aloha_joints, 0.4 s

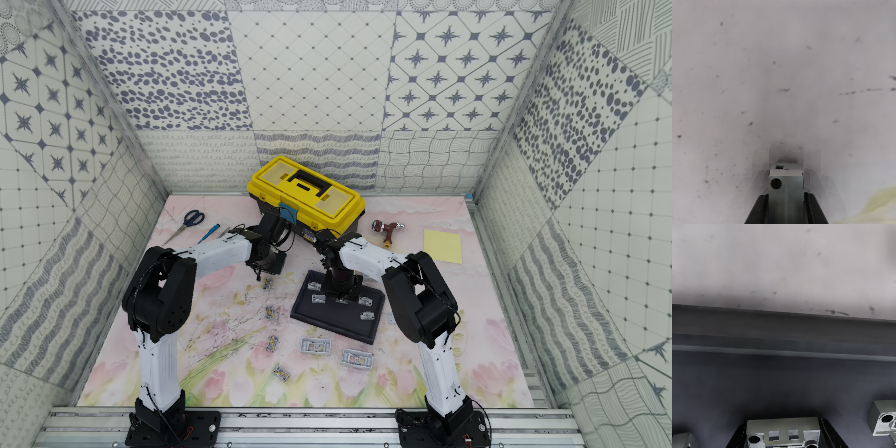R joints 34 121 88 -58 0 47, 320 -81 23, -2 0 -100, -22 -98 0, 35. L joints -25 118 82 -35 -11 -8, 426 137 29, 35 1 -94, -25 -96 -11, 20. Camera -109 -63 886, 63 0 -77, 0 -100 0
[-0.438, 2.057, 1.429, -0.603, -0.199, -0.142, 0.22, 0.598, 2.108, 1.528, -1.004, -0.005, 0.824, 0.41]

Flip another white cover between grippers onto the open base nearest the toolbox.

[-0.393, 2.018, 1.318, -0.467, -0.076, -0.125, 0.09, 0.598, 2.108, 1.528, -1.004, -0.005, 0.824, 0.32]
